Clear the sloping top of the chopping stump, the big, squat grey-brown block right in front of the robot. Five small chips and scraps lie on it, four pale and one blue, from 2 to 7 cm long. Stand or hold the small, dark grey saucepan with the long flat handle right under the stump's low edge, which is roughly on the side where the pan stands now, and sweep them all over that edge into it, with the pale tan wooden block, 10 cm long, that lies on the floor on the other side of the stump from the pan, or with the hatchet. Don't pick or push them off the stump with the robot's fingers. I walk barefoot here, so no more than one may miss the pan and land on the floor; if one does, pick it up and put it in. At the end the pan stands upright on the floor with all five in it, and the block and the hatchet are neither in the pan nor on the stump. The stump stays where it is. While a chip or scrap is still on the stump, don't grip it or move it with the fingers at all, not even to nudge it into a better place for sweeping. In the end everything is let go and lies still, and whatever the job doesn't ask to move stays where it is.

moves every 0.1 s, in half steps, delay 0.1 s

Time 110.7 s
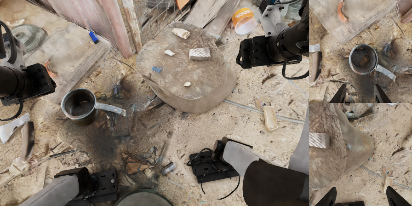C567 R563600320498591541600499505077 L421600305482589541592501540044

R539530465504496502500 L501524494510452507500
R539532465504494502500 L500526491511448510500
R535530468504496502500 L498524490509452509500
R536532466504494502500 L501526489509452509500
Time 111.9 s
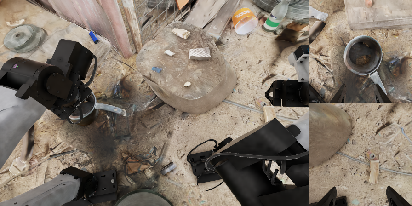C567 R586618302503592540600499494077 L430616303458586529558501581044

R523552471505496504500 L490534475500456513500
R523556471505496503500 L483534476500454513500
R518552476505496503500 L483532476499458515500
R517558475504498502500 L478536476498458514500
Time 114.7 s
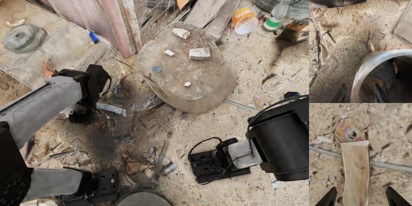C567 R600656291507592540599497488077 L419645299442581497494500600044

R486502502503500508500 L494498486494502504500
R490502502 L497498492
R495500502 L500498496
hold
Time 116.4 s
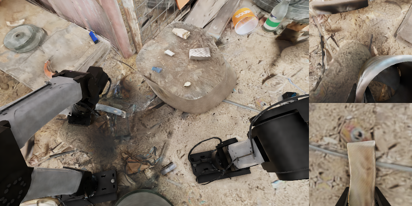C567 R598657291504591541599501488038 L417645298440580495495503600012

R500498500498500499464 L501500498498498499489
R500500500501500498464
R500466500499488497490 L504482497498506499490
R500432500500476496490 L505462498498512499490
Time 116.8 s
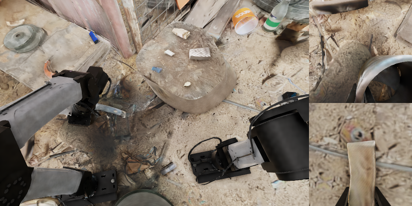C567 R598657291504591541599501488038 L417645298440580495495503600012

R497400512500466491490 L513444500497528496490
R490388522501460489490 L521430501499540497490
R469402532498458495490 L526428510504546500490
R457418535497460501490 L524428525512546503490
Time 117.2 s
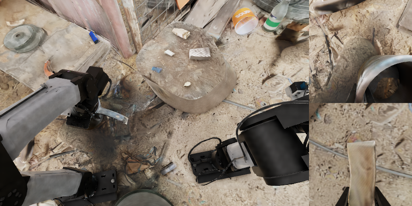C567 R599640295504591541600494505038 L423641294446584496511512599012

R459440529496468503490 L514436536517538506490
R462440528497470501490 L517446544522536506490
R466432533499470497490 L525450550524536505490
R474434532498474495490 L528454551527534504490
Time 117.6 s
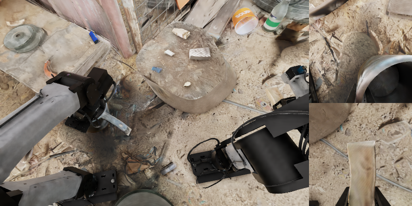C567 R594632301496591541598495520038 L427639293448586502529515595012

R475430533499474493490 L534456554526534501490
R471432533498472495490 L537458556527536500490
R475438528497474496490 L536458559530532499490
R473440533497472496490 L543458563532534498490
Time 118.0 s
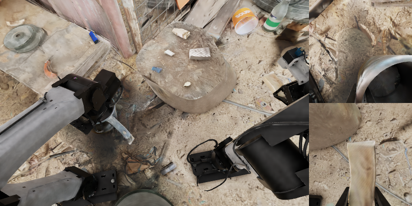C567 R590621308494591541593491535037 L433638293451587508546518587012

R467446535495472497490 L548458566534536494490
R472458531495474497490 L545458564534530494490
R467460535495474496490 L550458566533534491490
R464460538495472496490 L555458566531536491490
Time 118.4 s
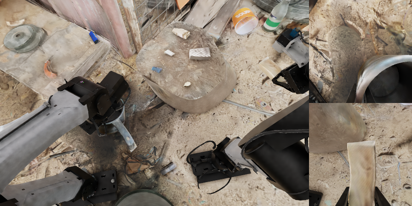C567 R584611315490591539586488549037 L439638295455588516563518576012

R470468534495476496490 L550456566534530490490
R467470537495476496490 L556456567533534487490
R462474542495474496490 L562454570534536485490
R466478539495478496490 L558452568536530484490
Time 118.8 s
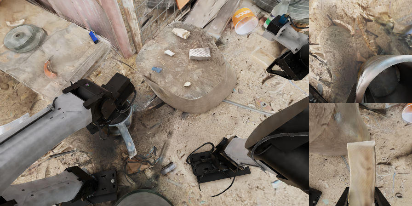C567 R577605322486592536576487563037 L445638295460589520575519563012

R463482544496478494490 L566452570536532482490
R459486544496478494490 L572450572535534479490
R461490543496480494490 L567450572535532479490
R459492549498480495490 L573448573535534477490
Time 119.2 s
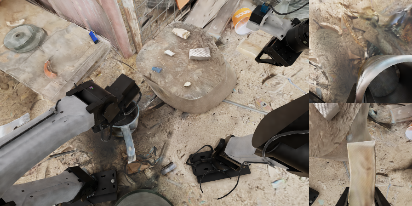C567 R568602329483593533565485575037 L451639296466591524585518549012

R458496551498480495490 L580448574535536477490
R460496550498480495490 L581448572534534476490
R456496554499480493490 L586448570533536474490
R455496556499478493490 L591450569532536471490
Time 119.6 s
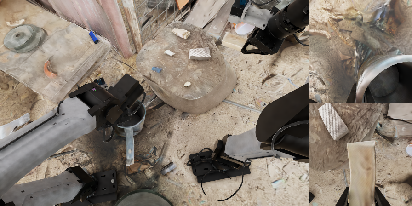C567 R560601336481593530556485582037 L455639297472592528592517536012

R457496552499480493490 L588450567532534471490
R455498556499480493490 L593452565530536470490
R452498557499478493490 L598454565529538467490
R457498552499480493490 L596454564529534467490
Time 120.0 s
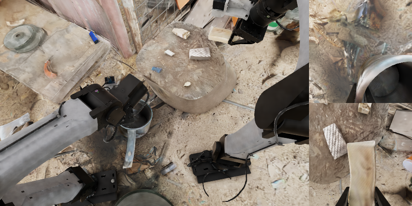C567 R551600344479594527543484589037 L461639298480593531597515519012

R468520547500476491490 L605456559527538467490
R484540537500476491490 L607458558527540467490
R494544530500478491490 L603458559527536467490
R501534525501484494490 L604460557525536466490
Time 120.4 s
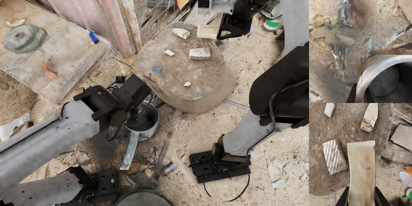C567 R544603350478595523531484594037 L468639298490594532599511500012

R506524520503490495490 L601462553525534466490
R507516517502494496490 L600462550524532465490
R506512514 L596462549523528467490
R507512512 L593464547521524466490
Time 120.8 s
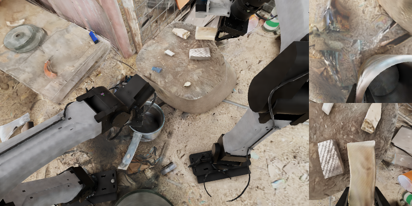C567 R544604351478595523528483595037 L472639298495594533599509488012

R507512512 L589464545521522466490
R507510512 L587464544520520468490
R506508510 L588464543520520468490
R505502504 L589466541518522467490
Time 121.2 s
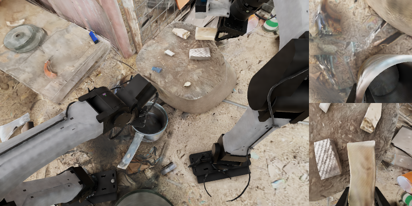C567 R545606352479595522526483595037 L475639299500594533598507480012

L585466541518518467490
L579466538517514468490
L575466538517512468490
L572466539517510468490
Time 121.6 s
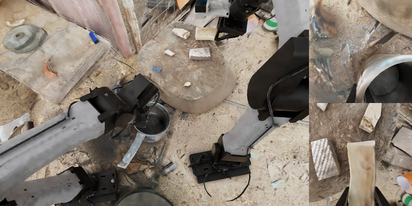C567 R545606352479595523526483595037 L477639299502594533597506476012

L570466538517508468490
L569466538517508468490
L566466538517506470490
L559464539518504473490
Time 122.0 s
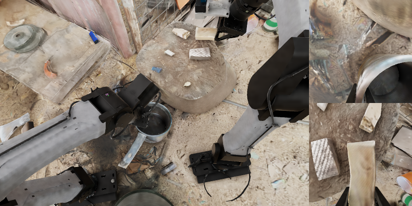C567 R545606352479595523526483595037 L480640299506595532596503472012

L547464540518500476490
L538462541521498479490
L532464540520496481490
L527466535519496485490
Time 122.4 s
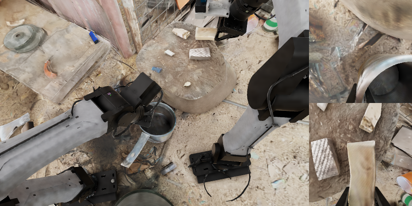C567 R545606352479595523526483595037 L483639300511594532596499471012

L521470530516496485490
L516478523514496489490
L508484515511496492490
L505488509507498495490
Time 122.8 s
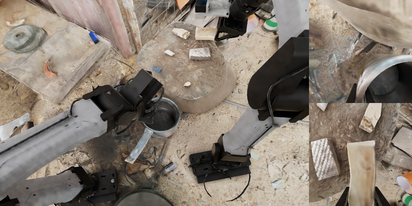C567 R545606352479595523526483595037 L486637303515592537596496471012

L499490506505496498490
L498494504
L499496502
hold
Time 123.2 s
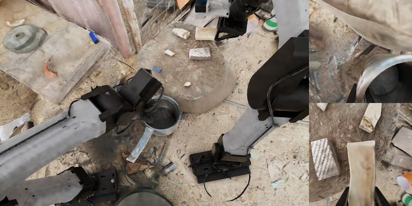C567 R545606352479595523526483595037 L486636303515591539596496472012

hold
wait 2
R499512497497498501490 L505506504
R497524496493498501490 L511512510
R495526482493498501490 L513516511
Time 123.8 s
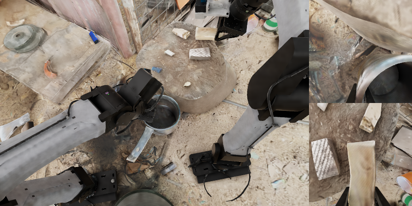C567 R545606352479595523526483595037 L486635304515591539596496473012

R491528469493498501490 L514518513
R489528446496506503490 L511520510
R486514433503514504490 L508522506
R479506423509524504490 L505522504
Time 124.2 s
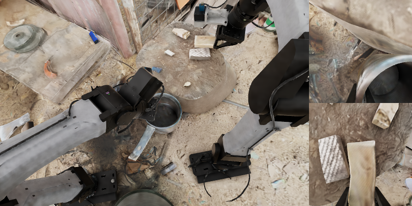C567 R544610346479595521528485595037 L487635305517590541596495473012

R473514409502530505490 L505520503
R474524425497526505490 L504516502
R469536423490530506490 L502510501
R469540423490536506490
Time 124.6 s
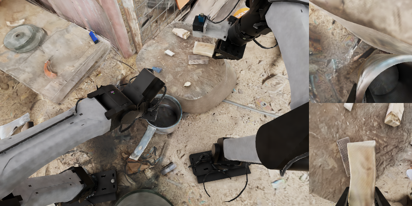C567 R541608334481593531540479589037 L488638305515591539596496472012

R470540428492534507490
R464540423489536508490
R460540427490540511490
R466534441494538508490
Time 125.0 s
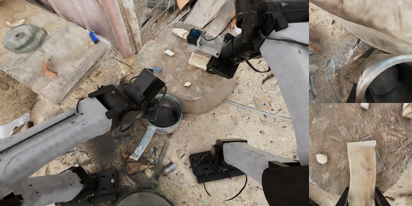C567 R535611322483593534553480582037 L488638305515591539596496472012

R462534437490538511490
R461532439490542511490
R467528453491536509490
R465524452493538510490
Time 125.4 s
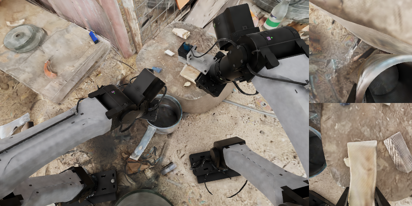C567 R527615311482593532564486576037 L488638305515591539596496472012

R461524452492538512490
R465526461491532509490
R463524462491526509490
R456524463491522509490
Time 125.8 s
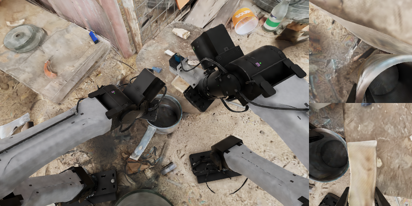C567 R521616304480593531571492570037 L488638305515591539596496472012

R463516471492516507490
R477502484495514506490
R498472504494516508490
R506446512493512510490
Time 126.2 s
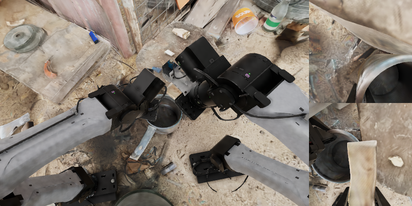C567 R515617298479594526574498567037 L488638305515591539596496472012

R509446542498504508490 L485498508
R513466564499498502490 L472498516
R515490574500490496490 L462498519
R514494582503484495490 L453498524
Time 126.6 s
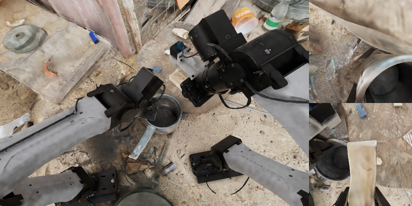C567 R519608306478594528579500562037 L487638306516591538596495471012

R510490589504482495490 L448498526
R509482591510482498490 L446496525
R508478595512482497490 L448496524
R509482596512484497490 L456496521
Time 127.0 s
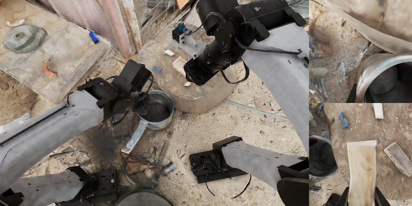C567 R522608318480595525576499565037 L480638311514591538596496473012

R509484596511484496490 L464498516502504496490
R512486599511486496490 L470502512500506496490
R512486599511486496490 L474504512500506496490
R513486597511486496490 L480506510498508495490
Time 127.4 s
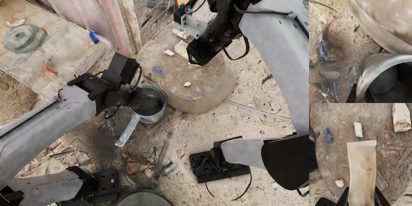C567 R525605333482595527572495569037 L473638316513591540597498475012

R515488598509486495490 L482510509498508495490
R516488596509486495490 L487512509496508494490
R516492592506488496490 L489514510495508496490
R517494588504488495490 L491518509494508495490
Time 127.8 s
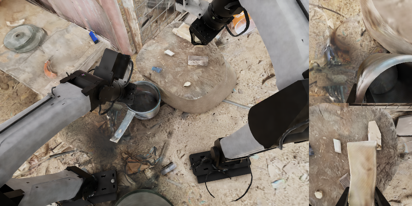C567 R527602347483594530569490571037 L469637319513590542597498474012

R517496584503488495490 L494518508494506495490
R515498574502490496490 L497514505494506495490
R512504557499490497490 L503510504495508493490
R511518541499492497490 L506508501495508493490
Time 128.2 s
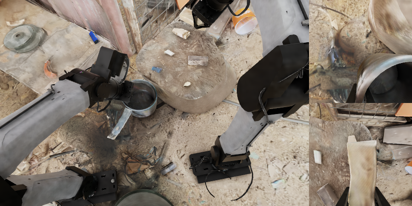C567 R530599361484593533566486574037 L466639322512590541597499475012

R509528531499492497490 L508506497495508493490
R507534528499494497490 L508504497495506493490
R508532530 L509504495495506491490
R507534532501496498490 L508504497495506491490
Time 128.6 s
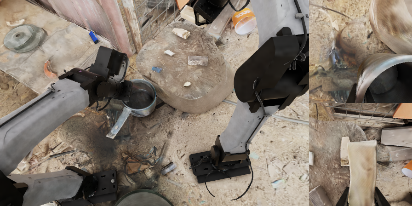C567 R531600363484594532564485576037 L466640323512590541597499474012

R509532533 L509504495495506493490
R507530532 L511504496495506493490
R507532532501496498490 L511504496495506493490
R505532531 L511506496495506493490
